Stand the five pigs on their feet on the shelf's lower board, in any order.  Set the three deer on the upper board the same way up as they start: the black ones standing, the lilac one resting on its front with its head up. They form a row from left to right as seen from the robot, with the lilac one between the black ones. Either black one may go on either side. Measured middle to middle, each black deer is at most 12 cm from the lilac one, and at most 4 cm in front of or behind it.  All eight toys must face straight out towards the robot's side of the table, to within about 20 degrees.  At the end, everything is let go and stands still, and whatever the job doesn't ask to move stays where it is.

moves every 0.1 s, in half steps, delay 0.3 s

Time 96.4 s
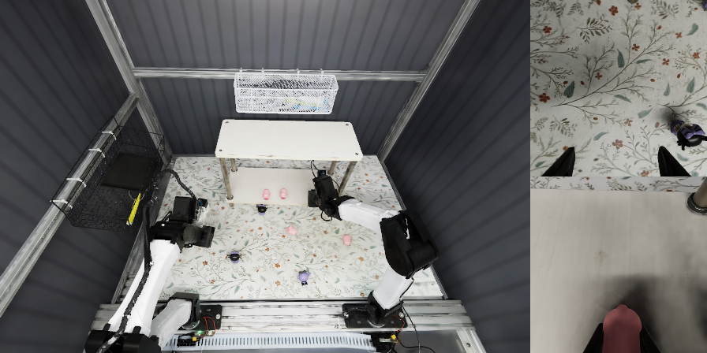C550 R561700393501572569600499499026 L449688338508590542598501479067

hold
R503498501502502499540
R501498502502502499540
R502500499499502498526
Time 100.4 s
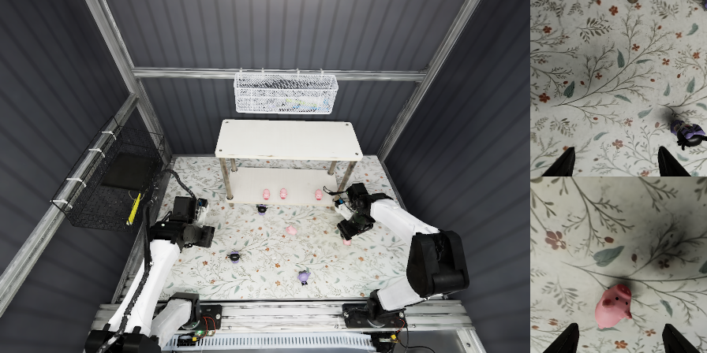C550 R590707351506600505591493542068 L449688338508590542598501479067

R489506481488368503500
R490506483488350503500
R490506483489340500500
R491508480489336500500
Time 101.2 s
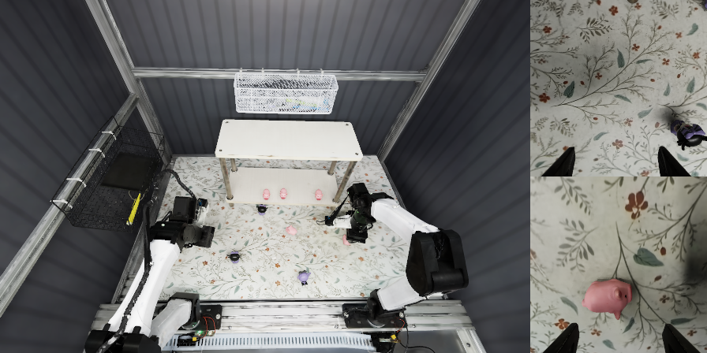C550 R588707350505600507500493600068 L449688338508590542598501479067

R491508480489442505500
R491508480490468507500
R491508480490482507500
R491506480490488507500
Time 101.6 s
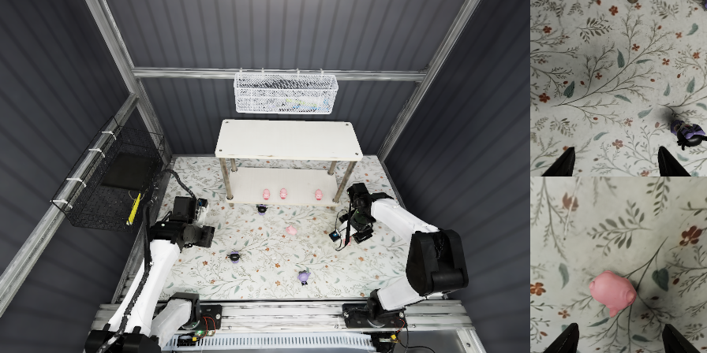C550 R588707349504600507450496587068 L449688338508590542598501479067

R491508480490492507500
R493506479490496507500
R496506482491498504500
R498506486492500501500
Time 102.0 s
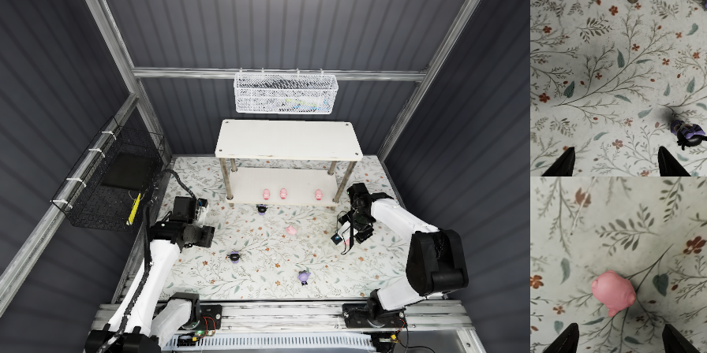C550 R587707349502600507444495583068 L449688338508590542598501479067

R500504489
R501504493
R500500496
hold
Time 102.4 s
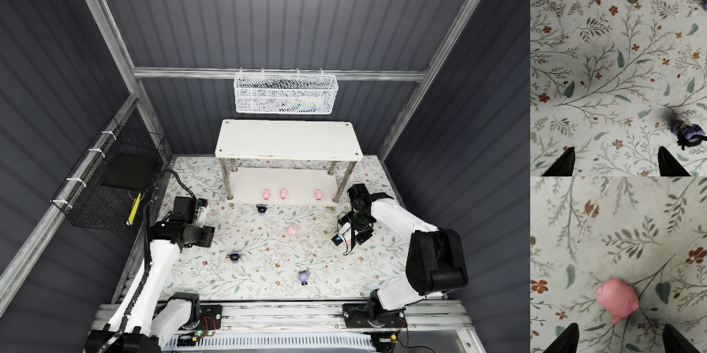C550 R587708347500600503443497582068 L449688338508590542598501479067

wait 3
R500514500
R499528498
R498542501
R498550505
R497544512
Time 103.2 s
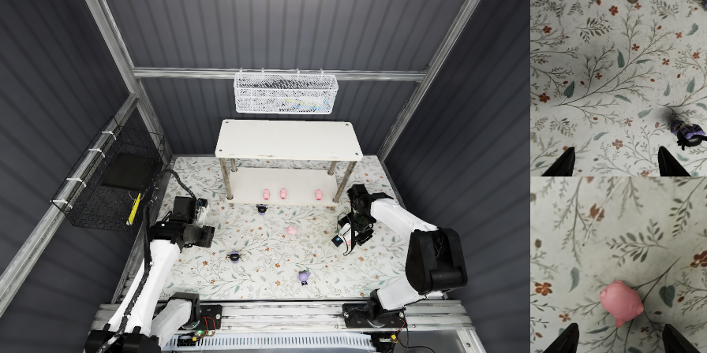C550 R587709346501600502443499582068 L449688338508590542598501479067

R498536514507502501500
R497524517507502501500
R498516516506502499500
R497510512506500499494
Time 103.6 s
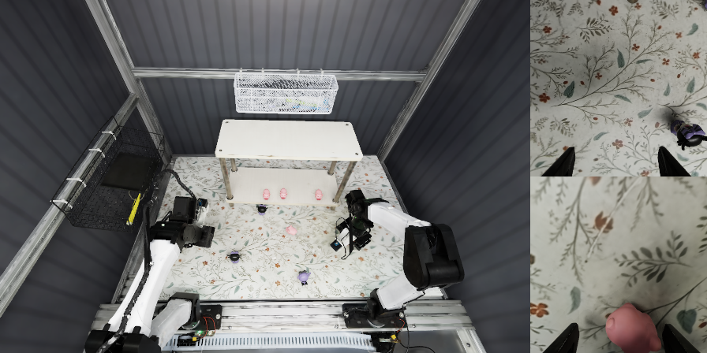C550 R587716344501600500443500582068 L449688338508590542598501479067

R498508510504500500494
R499506507504502500489
R499504507503502501489
R499504507502500499489
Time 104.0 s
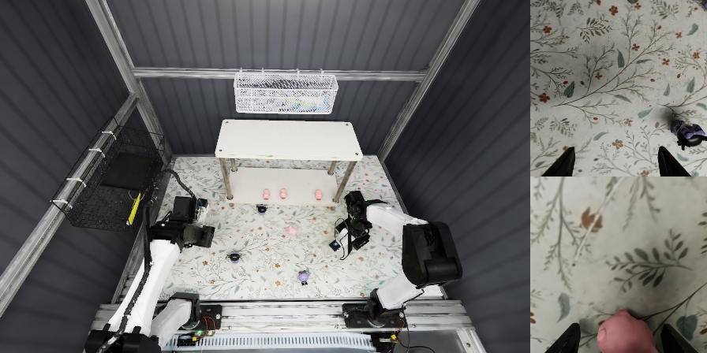C550 R587717345501600501444499583062 L449688338508590542598501479067

R500504504502500499489
R500502504502500499489
R501502502502500499489
R500500500500500500489
